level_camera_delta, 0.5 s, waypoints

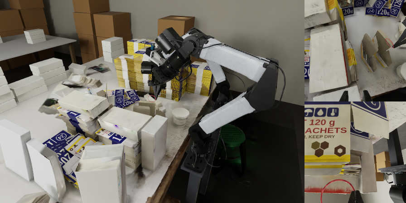R 22 519 914, -10 68 -73, 99 -1 -15, 2. L 13 333 712, -48 75 45, 69 0 73, 19. Camera 715, 0 51 86, 100 0 0

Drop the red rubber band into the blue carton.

R500492500499502500499 L500500500500500500501
